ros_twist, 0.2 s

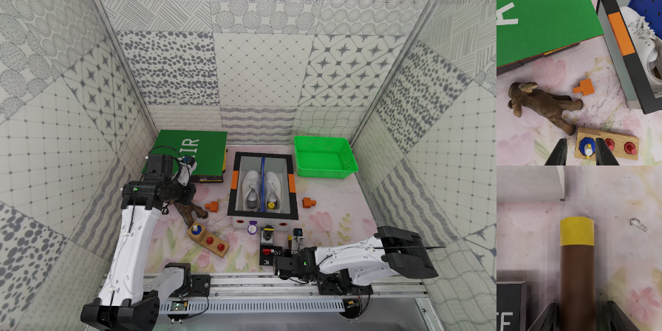R 103 -125 18, 50 -3 -87, -7 -100 0, 44. L 248 269 280, 54 -21 -82, -36 -93 0, 26. Camera -132 80 886, 63 -2 -77, -1 -100 2

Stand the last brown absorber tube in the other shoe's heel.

right_twist: {linear: {x: -0.002, y: 0.001, z: -0.001}, angular: {x: 0.00, y: 0.00, z: 0.00}}
right_gripper: {position: 0.045}
left_twist: {linear: {x: 0.000, y: 0.000, z: 0.000}, angular: {x: 0.00, y: 0.00, z: 0.00}}
left_gripper: {position: 0.026}
